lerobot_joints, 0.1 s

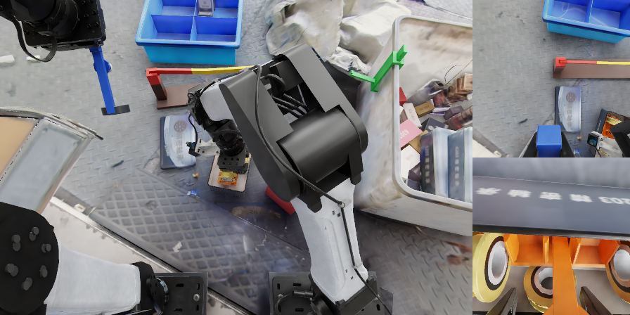R joints 32 129 78 -51 12 -49, 304 -15 46, -6 -28 -96, 99 -14 -2, 57. L joints 12 97 97 -61 3 3, 409 245 341, 49 6 -87, 13 -99 1, 16. Camera 56 4 659, 39 0 -92, -1 -100 0
{"right_j1.pos": 32.1, "right_j2.pos": 129.1, "right_j3.pos": 77.7, "right_j4.pos": -50.7, "right_j5.pos": 12.4, "right_j6.pos": -49.0, "right_grip.pos": 60, "left_j1.pos": 11.9, "left_j2.pos": 97.0, "left_j3.pos": 97.1, "left_j4.pos": -60.7, "left_j5.pos": 2.8, "left_j6.pos": 3.5, "left_grip.pos": 17}

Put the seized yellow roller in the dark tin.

{"right_j1.pos": 32.5, "right_j2.pos": 125.3, "right_j3.pos": 77.7, "right_j4.pos": -53.5, "right_j5.pos": 12.3, "right_j6.pos": -48.7, "right_grip.pos": 65, "left_j1.pos": 12.0, "left_j2.pos": 96.8, "left_j3.pos": 96.9, "left_j4.pos": -60.6, "left_j5.pos": 2.9, "left_j6.pos": 3.4, "left_grip.pos": 0}
